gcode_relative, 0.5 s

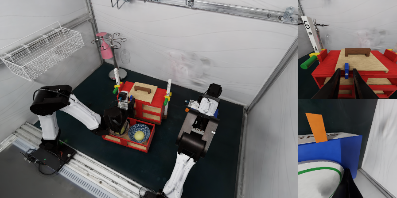R 528 -324 103, 57 2 -82, 82 6 57, 0. L 348 47 182, 99 15 0, 15 -99 1, 30. Camera -134 -299 817, 61 30 -73, 44 -90 0

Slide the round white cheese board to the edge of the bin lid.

T1 G91 G1 X-1.9 Y-0.4 Z0.0
T2 G91 G1 X0.0 Y0.0 Z0.0 A0.0 B0.0 C0.0 S30.3
